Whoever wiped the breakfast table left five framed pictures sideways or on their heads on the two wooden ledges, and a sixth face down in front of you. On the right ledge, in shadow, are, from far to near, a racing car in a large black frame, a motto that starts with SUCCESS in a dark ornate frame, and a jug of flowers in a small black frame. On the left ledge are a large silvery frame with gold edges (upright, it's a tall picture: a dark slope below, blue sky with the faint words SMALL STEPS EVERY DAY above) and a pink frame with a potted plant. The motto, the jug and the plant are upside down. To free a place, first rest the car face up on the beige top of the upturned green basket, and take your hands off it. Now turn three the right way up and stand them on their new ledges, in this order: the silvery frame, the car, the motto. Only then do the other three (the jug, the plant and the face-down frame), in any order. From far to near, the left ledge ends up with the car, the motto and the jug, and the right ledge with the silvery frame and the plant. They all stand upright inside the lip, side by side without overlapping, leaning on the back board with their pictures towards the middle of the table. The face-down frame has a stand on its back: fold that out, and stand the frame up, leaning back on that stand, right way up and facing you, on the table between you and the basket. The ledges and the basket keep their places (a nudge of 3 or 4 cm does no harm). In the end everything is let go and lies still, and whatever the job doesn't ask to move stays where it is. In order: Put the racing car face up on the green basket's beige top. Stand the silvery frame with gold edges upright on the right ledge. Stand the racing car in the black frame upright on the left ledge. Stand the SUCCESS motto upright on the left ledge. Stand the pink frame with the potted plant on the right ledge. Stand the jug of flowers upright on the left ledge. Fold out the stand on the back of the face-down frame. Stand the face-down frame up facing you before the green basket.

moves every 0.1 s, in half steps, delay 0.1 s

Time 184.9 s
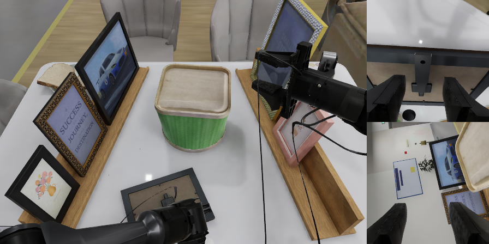C549 R535589364428514568500598479048 L491666318483591538407497464040

L506518502
L506516502
L506518502
L506518502
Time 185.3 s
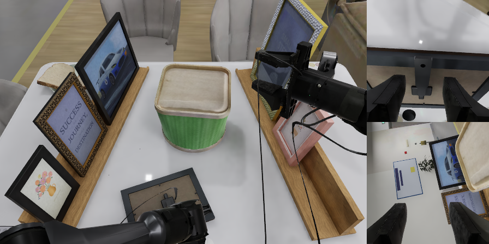C549 R535589364428514568500598479048 L491668318483591538407497465040

L506518500
L506516500
L506516502
L506516500
